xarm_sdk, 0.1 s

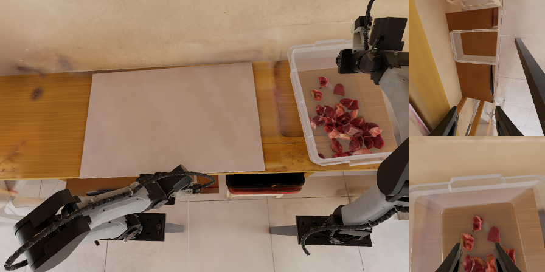R 487 -351 185, 62 1 -78, 1 -100 0, 39. L 141 210 -24, 31 7 -95, -95 1 -31, 45. Camera -6 22 872, 34 7 -94, 2 -100 -7
right.set_servo_cartesian([486.6, -350.6, 184.6, 179.9, -38.5, 0.7])
right.set_gripper_position(356)
left.set_servo_cartesian([141.3, 210.4, -24.2, -161.6, 3.9, -89.4])
left.set_gripper_position(407)

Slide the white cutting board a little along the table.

right.set_servo_cartesian([486.5, -350.3, 184.5, 180.0, -38.5, 0.7])
right.set_gripper_position(358)
left.set_servo_cartesian([166.2, 198.9, -12.0, -154.6, 1.6, -88.6])
left.set_gripper_position(418)
